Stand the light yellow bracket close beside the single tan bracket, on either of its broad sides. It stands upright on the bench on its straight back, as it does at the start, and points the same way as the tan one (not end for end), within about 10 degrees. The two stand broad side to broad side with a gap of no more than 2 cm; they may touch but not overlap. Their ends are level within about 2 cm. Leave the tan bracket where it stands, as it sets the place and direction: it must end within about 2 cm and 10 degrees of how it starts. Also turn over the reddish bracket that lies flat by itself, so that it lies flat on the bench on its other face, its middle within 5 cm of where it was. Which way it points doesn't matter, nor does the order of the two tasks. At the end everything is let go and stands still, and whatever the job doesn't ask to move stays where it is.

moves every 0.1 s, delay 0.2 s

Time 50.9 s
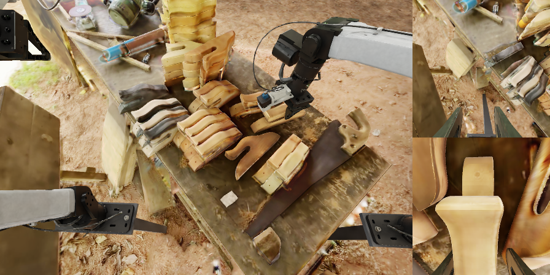C561 R559630350498600492466507594057 L412570340500588548600499501038

R495484495502500505500
R495484495502500505500
R495483495502500505500
R495483495501500505500
R496483496501500505500
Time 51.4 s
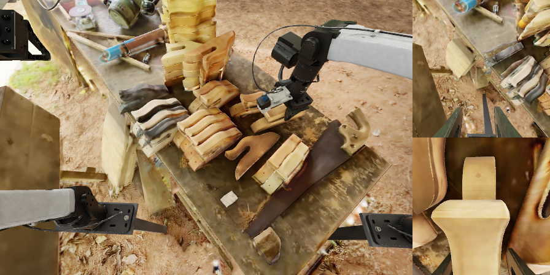C561 R559631350498600492466507594057 L412570340500588548600499501038

R496485497501500504500
R497489497501500503500
R497489497501500503500
R497489497501500503500
R497489497501500503500
R497489497501500503500
R498489497501500503500
R498491497
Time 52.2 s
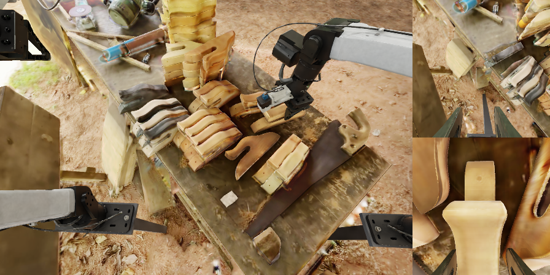C561 R559629349496600493466505594057 L412570340500588548600499501038

R498495498
R499499499
hold
hold
R499500499499500501460
R499500499499500501460
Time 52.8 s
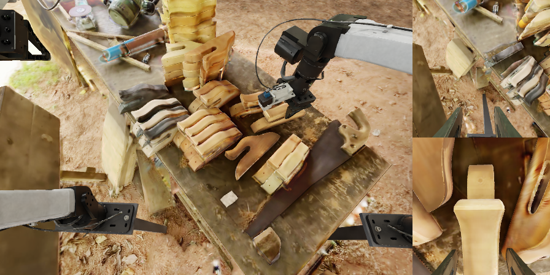C561 R558627349495600494466504594057 L412570340500588548600499501038

R499500499500500501465
R499500499500500501469
R499500499499500501469
R499500499499500500469
R498490499
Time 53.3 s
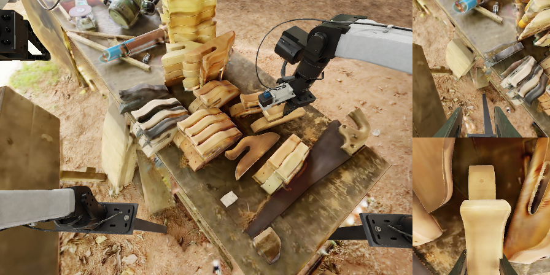C561 R558627349494600494466504594032 L412570340500588548600499501038

R497480500500500501490
R487470503502504502490
R479465505504507504490
R473474505504509504490
R473488503503511503490
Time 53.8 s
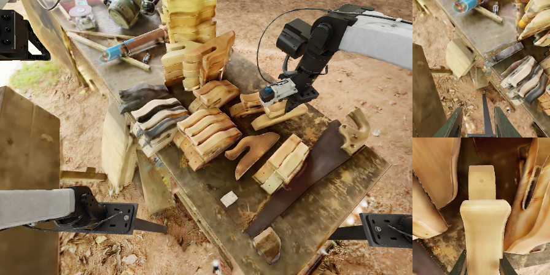C561 R556618349493600496468501595032 L412570340500588548600499501038

R483502502500509500490
R493510502498506498490
R499511504498504498490
R500509505499503498490
R501508504
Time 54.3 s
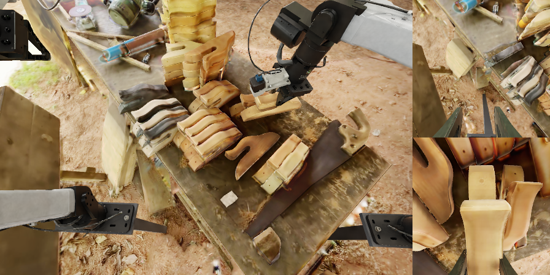C561 R549613348489599500476497597032 L412570340500588548600499501038

R501508504
R502508504
R502508504
R501508504
R501508504
R501508504
R501508504
R501508504
R501508504
R499515504498502497490
R497522505498504496490
R495528505497505496490
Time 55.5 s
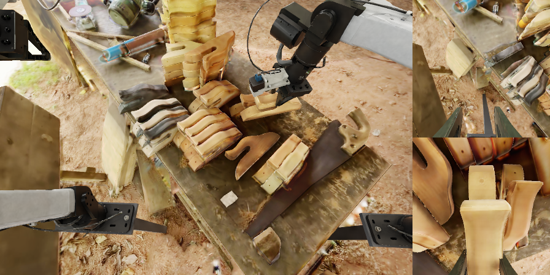C561 R549613348489599500477498597032 L412570340500588548600499501038

R494530505498505496490
R494529506498505496490
R497528504498504495490
R499525504498503495490
R500522506499502496490
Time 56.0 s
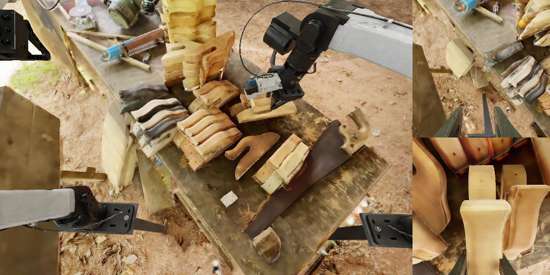C561 R547619349490600498483500598032 L412570340500588548600499501038

R501521506500502497490
R501521507500501497490
R503523505499501496490
R503523505499501496490
R503523505498501496490
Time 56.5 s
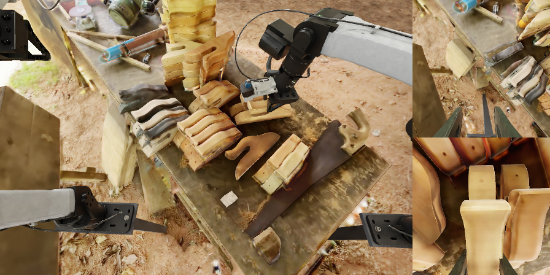C561 R546622350490599499484500599032 L412570340500588548600499501038

R504522504498501495490
R504519504498501496490
R504516504499501496490
R504515504499500496490
R504515504499500496490
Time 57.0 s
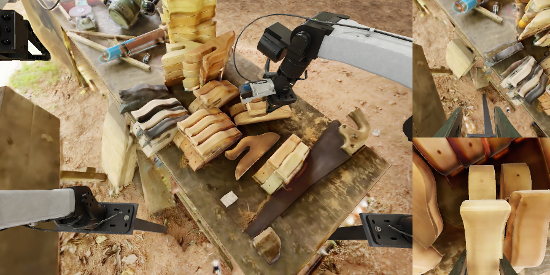C561 R546624350491600498484500599032 L412570340500588548600499501038

R504515504499500497490
R504514504499500497490
R504514504499500497490
R504514504499500497490
R504514504499501497490
R504514504499501497490
R504514504499500497490
R504514504499500497490
R504514504499500497490
R506514504499500497490
R509513505499500497490
R509515504499501497490
R507516503499500497490
R506512504
R506511503
R506510503
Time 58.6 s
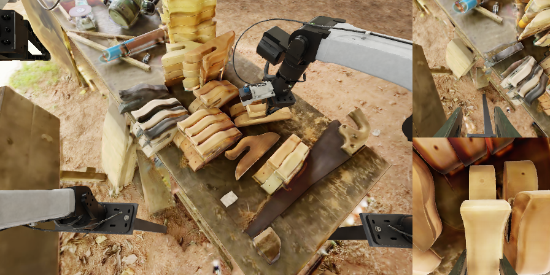C561 R546626350491600498484501599032 L412570340500588548600499501038

R506510504
R506511504
R505510504
R506510504
R506510504
R505510504
R505510503
R506510504
R505510504
R506510504
R505510504500500497514
R506510504500500497508
R506510504500500497506
R506511503
R506510503
R506510503
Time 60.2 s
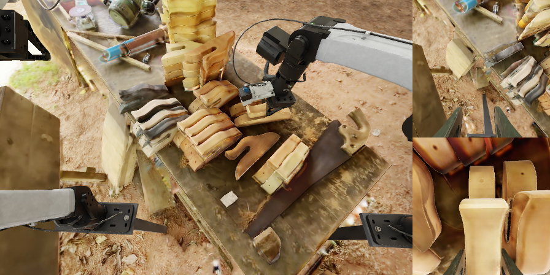C561 R546627350491600498484501599039 L412570340500588548600499501038

R506509503
R506503503
R507498503
R507488504
R506479506
R505472507503500500500
